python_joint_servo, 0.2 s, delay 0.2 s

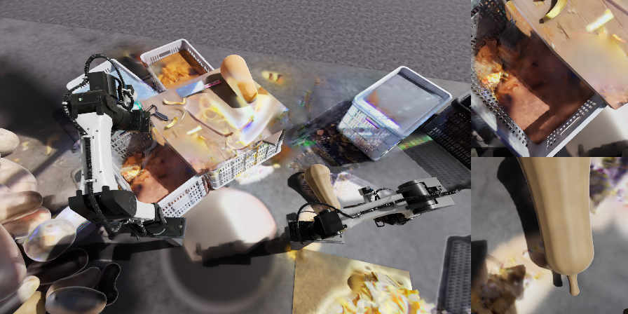R joints -76 148 72 -33 -34 -94, 160 -570 191, 48 40 -78, 28 -91 -30, 94. L joints 12 78 97 -84 5 11, 274 356 656, 44 0 -90, 1 -100 0, 94. Camera -193 -1 1268, 50 2 -87, 3 -100 0
right.servo_j([-1.335, 2.588, 1.259, -0.583, -0.600, -1.639])
right.gripper.move(0.094)
left.servo_j([0.216, 1.358, 1.700, -1.469, 0.088, 0.186])
left.gripper.move(0.094)

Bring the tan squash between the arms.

right.servo_j([-1.385, 2.838, 1.452, -0.646, -0.670, -1.767])
